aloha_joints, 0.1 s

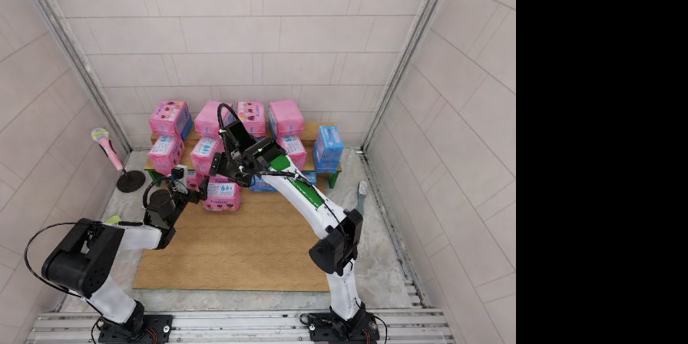R joints 41 116 127 -64 -5 50, 371 43 276, 40 47 -79, 1 86 52, 81. L joints -17 97 34 62 1 0, 440 165 183, 95 -32 -2, 32 95 0, 93. Camera -105 -59 860, 64 0 -77, -1 -100 -1
[-0.290, 1.687, 0.586, 1.081, 0.024, 0.002, 1.00, 0.721, 2.017, 2.225, -1.122, -0.095, 0.874, 0.87]

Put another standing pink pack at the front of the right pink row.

[-0.290, 1.687, 0.586, 1.081, 0.024, 0.002, 1.00, 0.721, 2.017, 2.224, -1.120, -0.095, 0.874, 0.87]
